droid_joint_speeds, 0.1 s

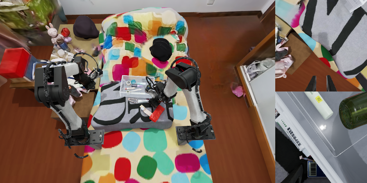R joints 32 132 40 25 -7 -13, 282 -111 16, 27 31 -91, 73 -68 -1, 64. L joints 3 104 59 -39 10 53, 326 300 174, 12 -16 -98, -77 -64 1, 16. Camera -174 21 996, 48 -2 -88, -4 -100 0

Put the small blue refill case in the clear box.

[0.00, 0.00, 0.00, 0.01, 0.00, 0.00, 0.63, 0.00, 0.00, 0.00, 0.00, 0.00, 0.00, 0.83]
